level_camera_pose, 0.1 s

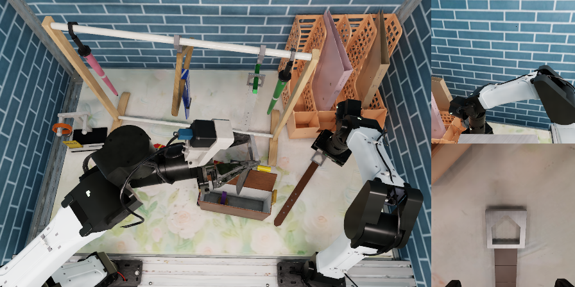R 369 842 316, 7 99 10, 80 1 -60, 61. L 56 408 156, 99 0 17, 17 0 -99, 41. Camera 922, 0 92 38, 100 0 0
R592711329507599510580501440061 L514602289599500517517500401041

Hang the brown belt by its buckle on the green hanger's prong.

R592711328507599510580500440062 L514602289599500517517500401000
